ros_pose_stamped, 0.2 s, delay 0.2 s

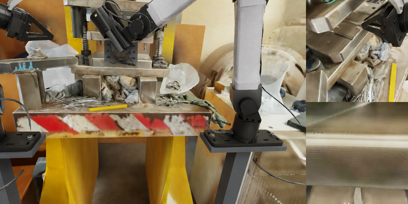R 284 22 163, 94 3 -33, 3 -100 0, 16. L 175 221 232, 55 -75 -38, -83 -53 -16, 29. Camera -417 6 274, 92 -14 -37, -13 -99 6
right_pose: {position: {x: 0.2836, y: 0.0222, z: 0.1630}, orientation: {x: -0.816, y: -0.013, z: -0.578, w: 0.010}}
right_gripper: {position: 0.0156}
left_pose: {position: {x: 0.1751, y: 0.2213, z: 0.2322}, orientation: {x: 0.705, y: -0.438, z: 0.518, w: 0.207}}
left_gripper: {position: 0.0286}

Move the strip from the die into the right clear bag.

right_pose: {position: {x: 0.2775, y: 0.0159, z: 0.1534}, orientation: {x: -0.820, y: -0.026, z: -0.571, w: 0.003}}
right_gripper: {position: 0.0000}
left_pose: {position: {x: 0.1752, y: 0.2213, z: 0.2323}, orientation: {x: 0.704, y: -0.439, z: 0.518, w: 0.207}}
left_gripper: {position: 0.0291}
